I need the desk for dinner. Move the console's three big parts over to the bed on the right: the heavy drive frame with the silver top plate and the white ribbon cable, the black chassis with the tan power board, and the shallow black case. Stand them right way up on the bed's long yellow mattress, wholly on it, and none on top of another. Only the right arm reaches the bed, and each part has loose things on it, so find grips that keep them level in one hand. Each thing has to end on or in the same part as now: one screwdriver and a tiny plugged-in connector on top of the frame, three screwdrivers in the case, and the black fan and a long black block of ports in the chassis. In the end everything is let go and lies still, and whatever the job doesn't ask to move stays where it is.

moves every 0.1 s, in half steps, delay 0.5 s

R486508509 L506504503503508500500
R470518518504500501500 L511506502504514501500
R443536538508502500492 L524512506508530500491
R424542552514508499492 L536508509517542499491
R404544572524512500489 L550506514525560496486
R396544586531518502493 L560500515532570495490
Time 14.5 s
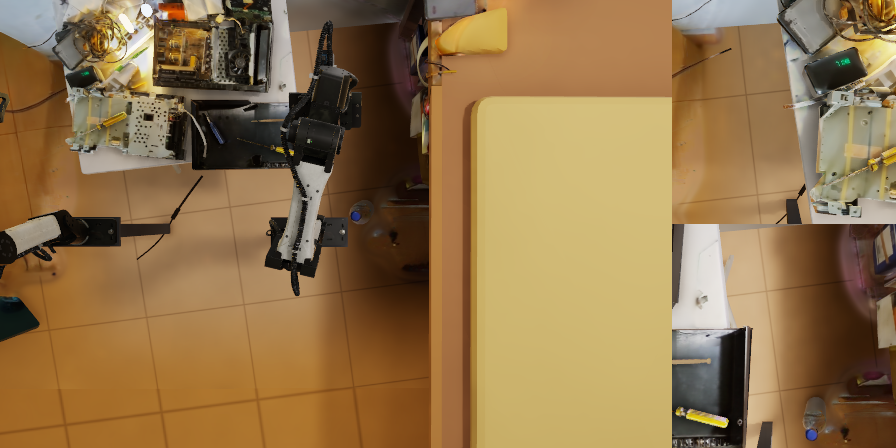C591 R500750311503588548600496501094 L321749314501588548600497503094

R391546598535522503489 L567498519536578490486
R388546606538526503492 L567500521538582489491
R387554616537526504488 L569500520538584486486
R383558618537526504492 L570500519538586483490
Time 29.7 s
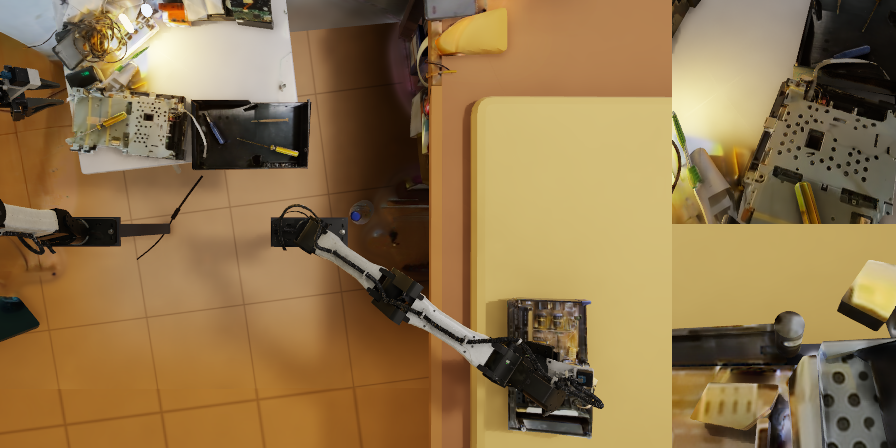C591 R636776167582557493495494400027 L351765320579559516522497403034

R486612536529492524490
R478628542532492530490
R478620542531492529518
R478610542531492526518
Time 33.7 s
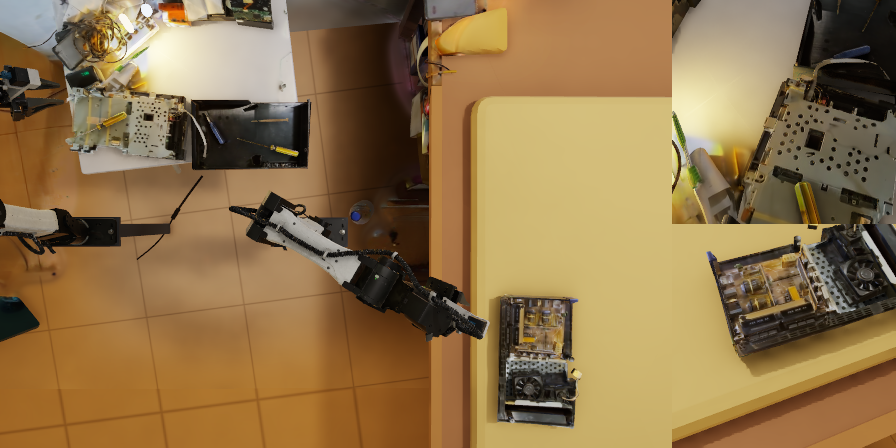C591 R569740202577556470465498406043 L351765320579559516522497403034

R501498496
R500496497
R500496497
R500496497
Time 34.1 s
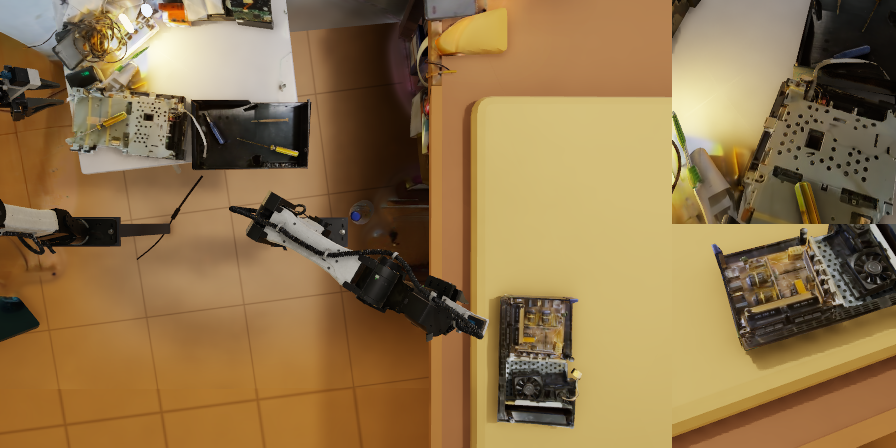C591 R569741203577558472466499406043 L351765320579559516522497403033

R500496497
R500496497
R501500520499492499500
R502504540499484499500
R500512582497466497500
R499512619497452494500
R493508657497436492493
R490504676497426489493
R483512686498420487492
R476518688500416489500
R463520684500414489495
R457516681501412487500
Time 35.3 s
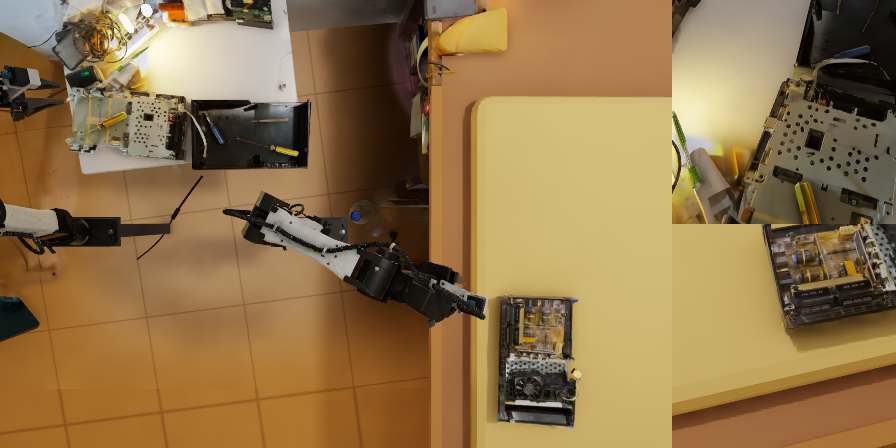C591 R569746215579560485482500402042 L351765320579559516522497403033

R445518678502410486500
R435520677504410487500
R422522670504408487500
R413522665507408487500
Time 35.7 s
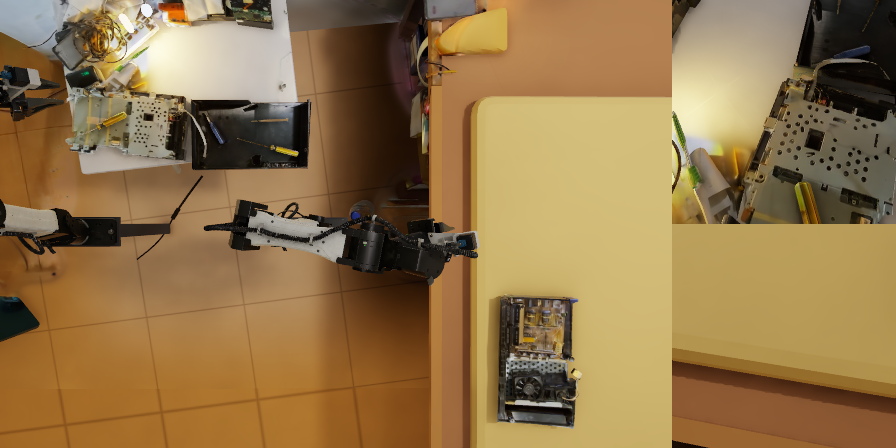C591 R566751244578559520524501403033 L351765320579559516522497403033

R403524655507408487500
R395528651507408490500
R385534645507406493500 L497508503499504504500
R378538635507404493500 L496516507497506509500
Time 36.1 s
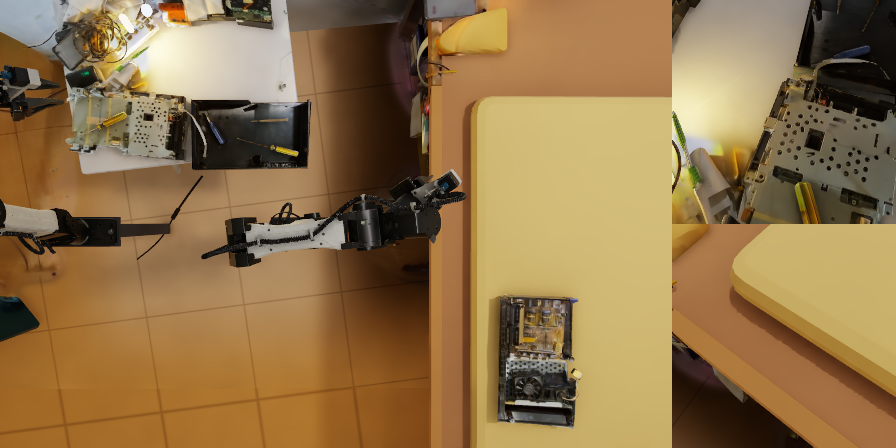C591 R557758273560559554566502425031 L351765320579559516522497403033

R364542620508402494500 L494534516496510516500
R354544608510400495500 L490548523495516523500
R342548591510400495500 L486562530494518527500
R336550577511398497500 L483568530494518530500
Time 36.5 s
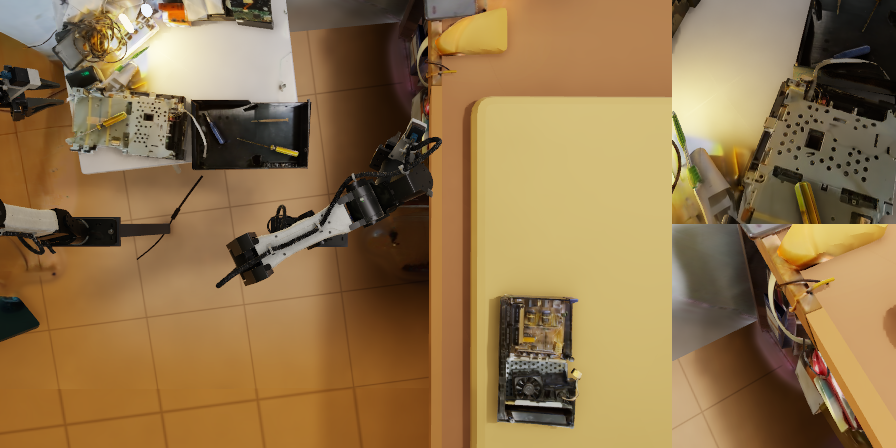C591 R541764298527557577594502466031 L351765320579559516522497403033

R328552559510398498500 L481568529496520531500
R325552545510400501500 L481568532497520533500
R321546531513402501500 L480568533500520533500
R321536522514404502500 L479572535500520533500
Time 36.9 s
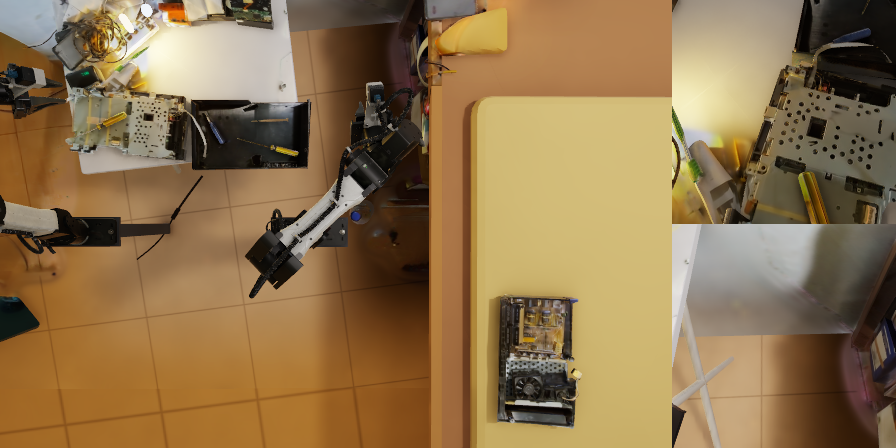C591 R520773318485557581599502517031 L351769322576564513518498402033

R329530511513408504500 L477570536501520531500
R337530502509414505500 L477568539503520532500
R355530491505424507500 L479562538503518530500
R368528484502432507500 L480556533502516527500
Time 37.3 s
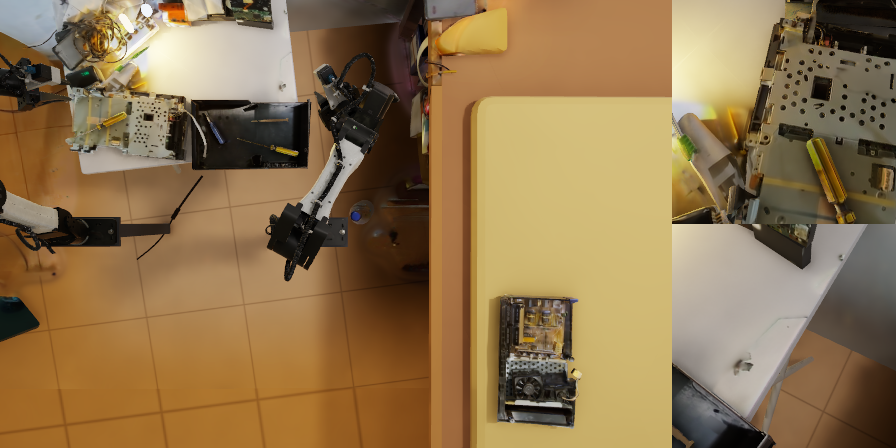C591 R493786328446557561576504564031 L350777325568574504509497400033

R392522482499444507500 L481546529504512523500
R407516482497452509500 L483540525503510517500
R433508481495464509500 L487530520502508513500
R450502481493472507500 L489526517500506508500
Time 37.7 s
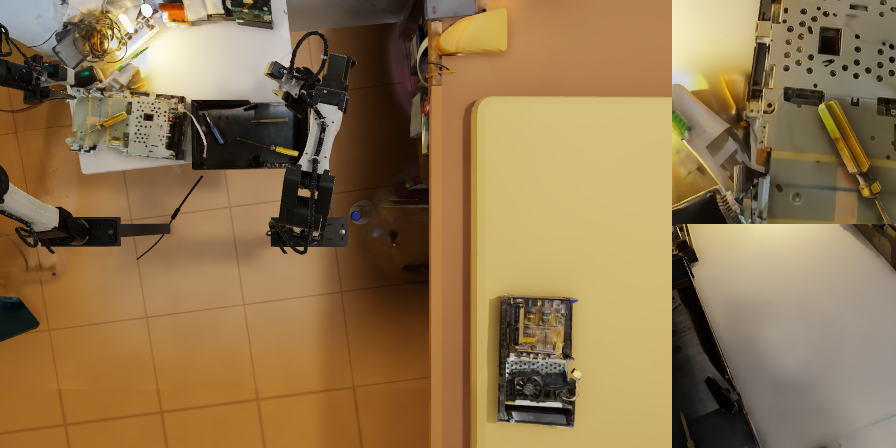C591 R466794333423556532538499593031 L349786328557582497501496400033

R470496480490484507500 L492522517500506506500
R482492481489490506500 L494520516500504506500
R488492481488494508500 L494518516500504506500
R489492482488496508500 L495518514
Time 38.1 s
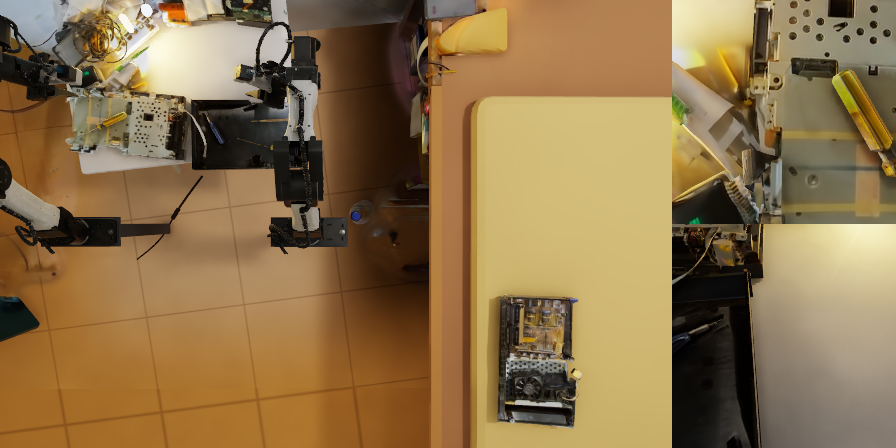C591 R449800333418556510509495600031 L348790330550587496496497400033

R489492482488496508500 L495516512
R488492483486496506500 L497510506
R490494485489498506500 L497504503
R492494488490498505500
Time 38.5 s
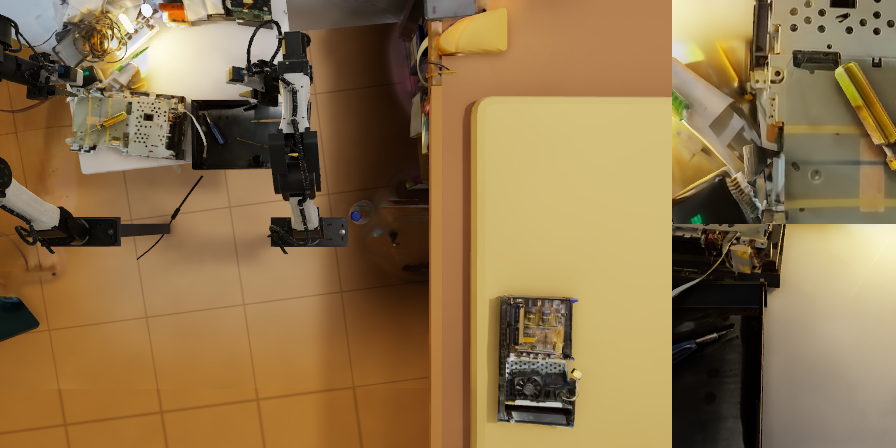C591 R446801333417556504501494600031 L347791330549587495495498400033

R497496489493500502500
R500500494
hold
hold
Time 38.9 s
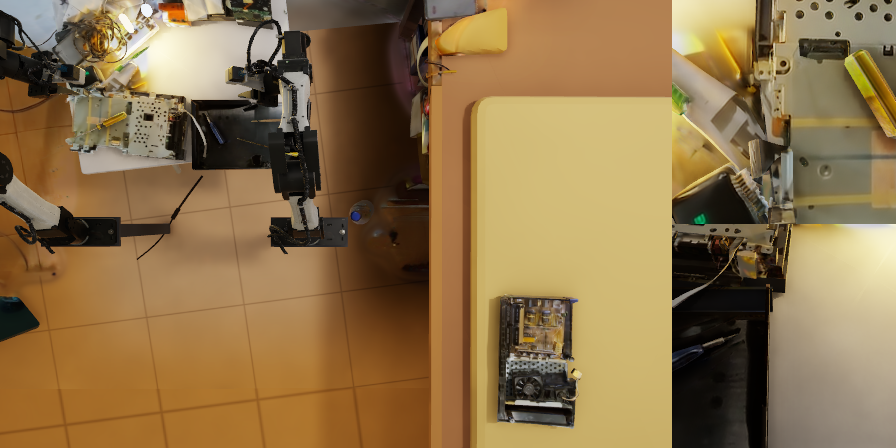C591 R445801332416555503500495600031 L347793332547588494494497400033

hold
R493514499 L508514500
R486528498 L517526499
R477550495 L528548496
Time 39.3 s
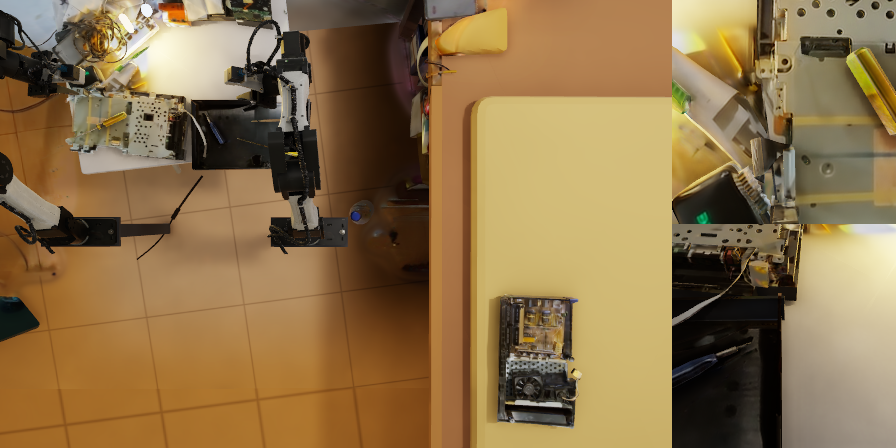C591 R444800331415553500499499600031 L346793332546588495493498400033

R473568491 L534568490
R476572497 L527568492
R482566505503506500500 L518562498
R489554512506506500500 L510554501499494499500
R493548513506506500500 L506552500499494499500
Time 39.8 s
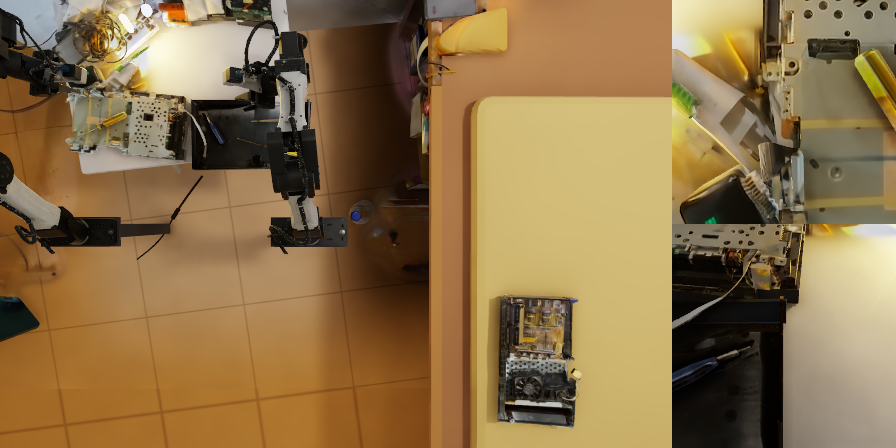C591 R443801330415553499498499600031 L348795333546589496492499400033

R493542513506506500500 L504546498497494497500
R495540509504504498500 L505542494496494499500
R497530506 L504530493496494499500
R500522506 L504520490496494499500
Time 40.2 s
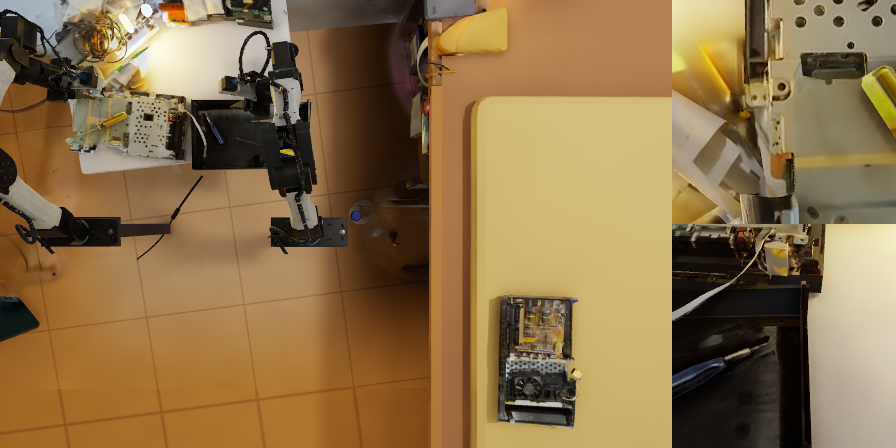C591 R438811327415553497498502600031 L352804332546589494490499401033

R503516503 L504514490494494497500
R504516501 L502512489494496497500
R503516500 L504510487493496499500
R503516500 L504510487493496499500
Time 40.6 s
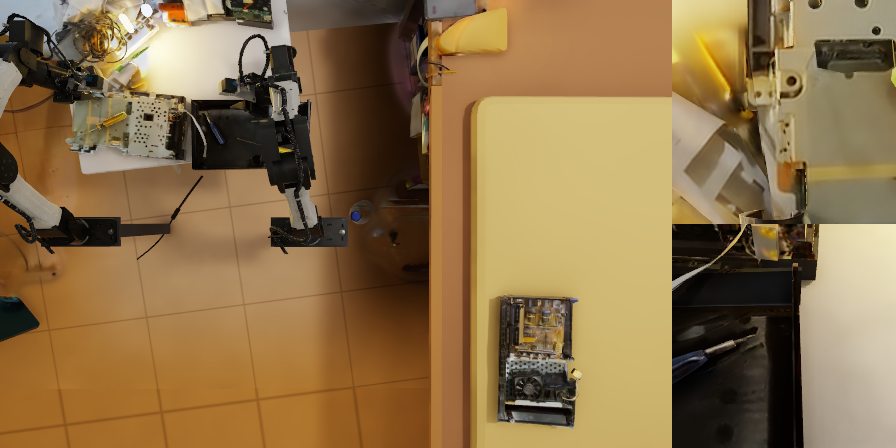C591 R437815328415552498498501600031 L352809332546589496490500400033

R503514500 L502510489493496499500
R503510503 L503506491494496497500
R503506503 L503504494
R503506503
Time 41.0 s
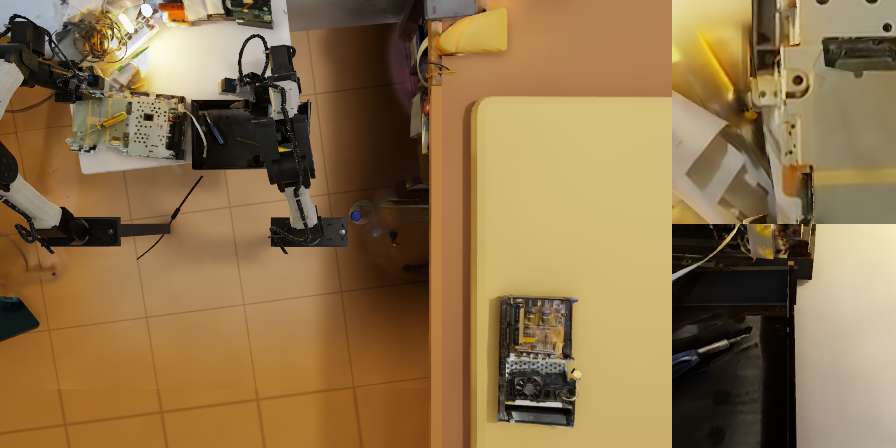C591 R437816329415552499498500600031 L352810333546589496491501400033

R503504500
R503504500
hold
hold
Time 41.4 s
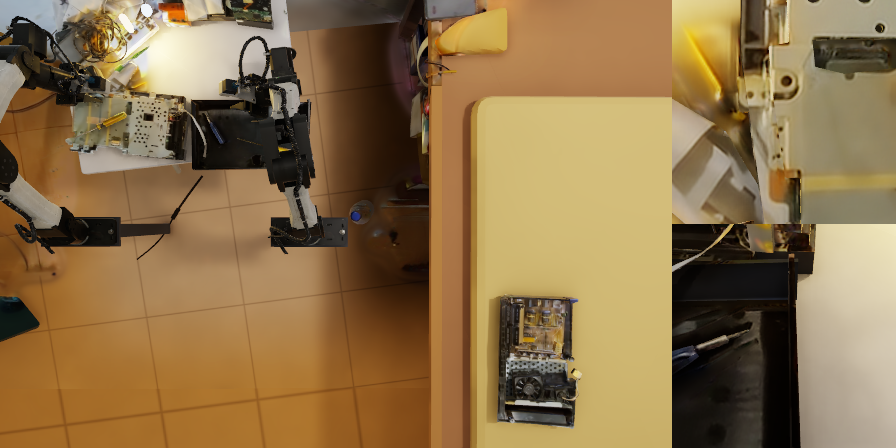C591 R437817329415552499499500600031 L352811332546589495492498400033

hold
hold
hold
hold
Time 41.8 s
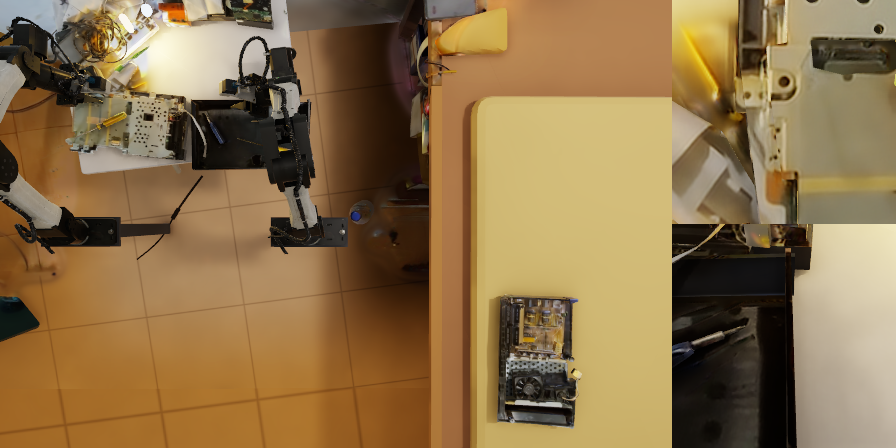C591 R437818329415553500500500600031 L353811331546589495493498400033

R501498499500500500469 L499498501500500500466
R500498500500500500469 L499500501501500501466
R500498500500500500489 L499500501501500501488
L499500499501502501494
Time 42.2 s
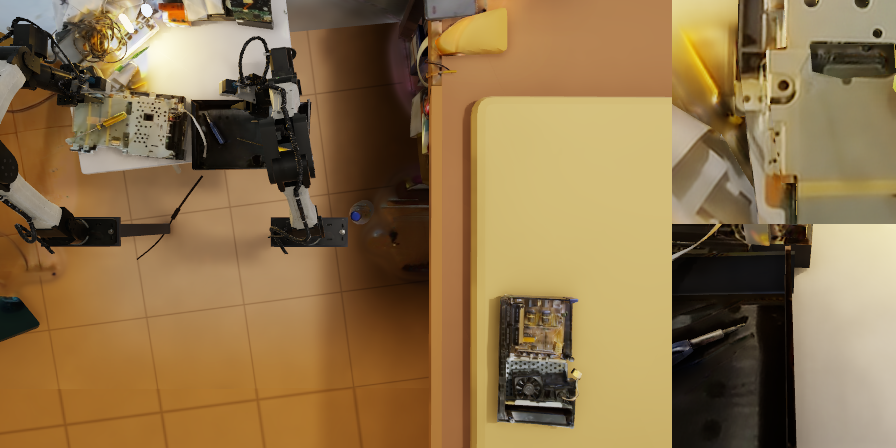C591 R437818329415553500500500600031 L353811331547588495493498400033

L497500500501502501493
L497500500501502501493
hold
hold
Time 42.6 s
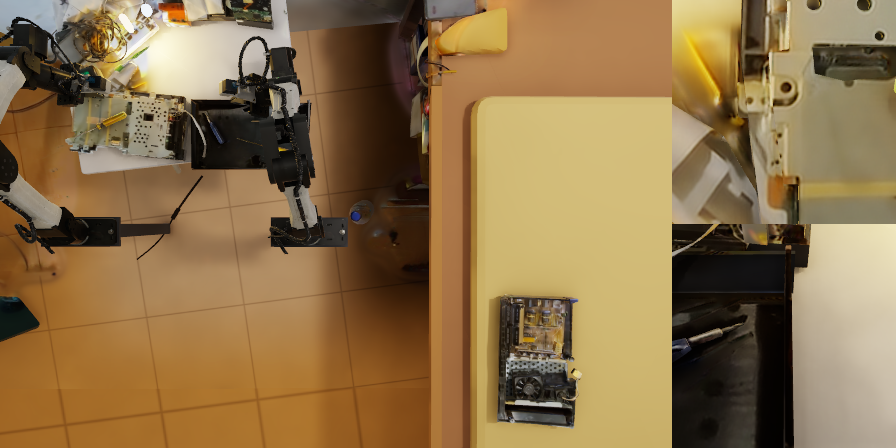C591 R437818329415553500500499600003 L353811331547588495493498400007

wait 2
L518458484491498486493
L536414467483494471493
L542384460479494464493
L549354453474492457493
L548340451473490459493
L546338450476488458493
L538350456480490465493
L527362459486490471493
L519382468491492478493
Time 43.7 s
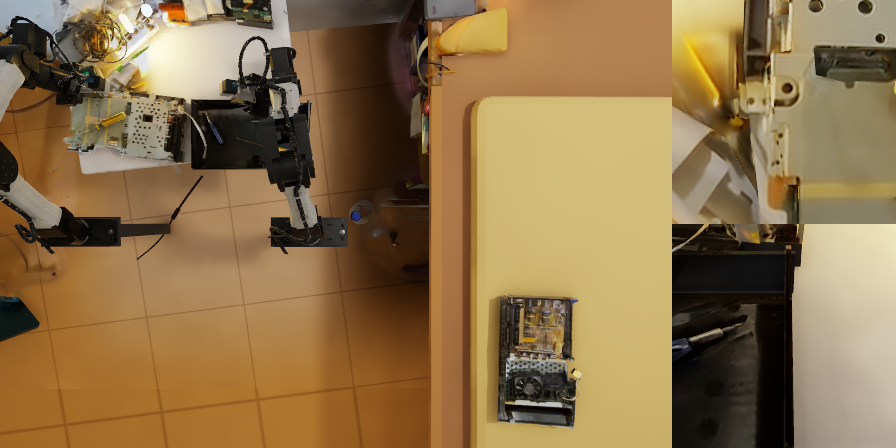C591 R437818329415553500500499600003 L353809331547588494492497400007

L508404474492494485493
L510412471492494485493
L514418467489492482493
L521422462486490476493
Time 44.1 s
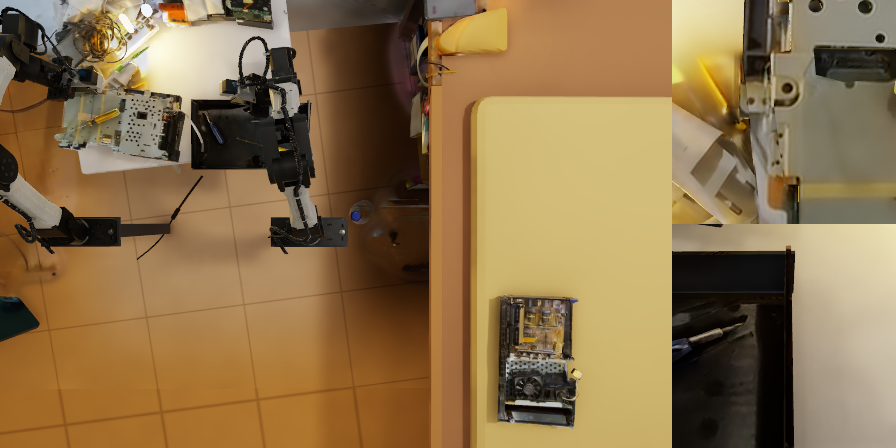C591 R437818329415553500500499600003 L353800331548587491491495401007

L527420459485490475493
L528420461486490474493
L528420461486490474493
L528424461486490474493
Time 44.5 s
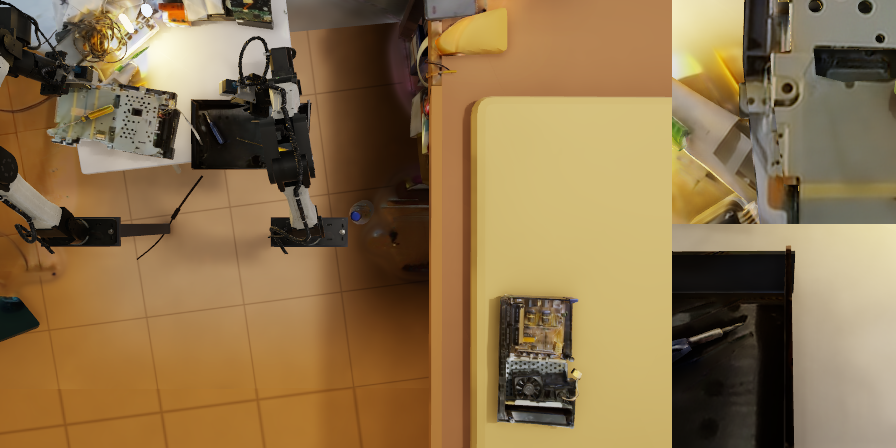C591 R437818329415553500500499600003 L351797333545589493489498401007

L532432459485490475493
L534442458485492475493
L535452459486494476493
L530464465486496479493
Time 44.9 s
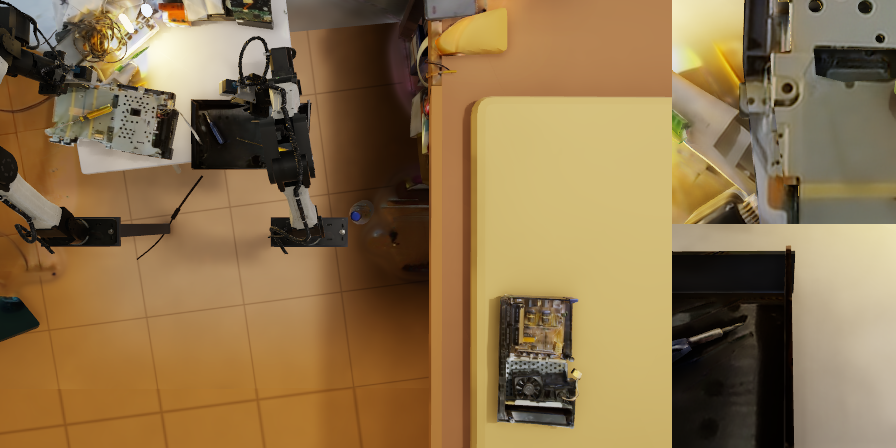C591 R437818329415553500500499600003 L351796333544590493489498401007

L524478474488498483493
L518492484490498488493
L511498494494498492493
L508502500
